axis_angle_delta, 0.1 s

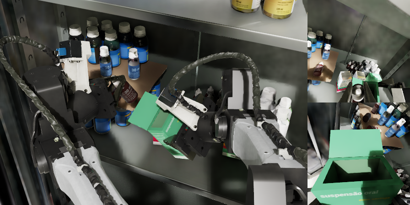R 299 101 175, 34 77 -54, 91 -14 38, 78. L 257 217 285, 99 -16 -4, -13 -91 41, 18. Camera -271 -94 709, 72 32 -62, 40 -92 0

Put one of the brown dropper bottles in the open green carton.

right position: 0.0 0.0 0.0; rotation: 0.27 -0.96 -0.03 0.1; gripper: 7.1
left position: 0.2 -4.3 -3.1; rotation: -0.36 0.03 -0.93 7.8; gripper: 1.1
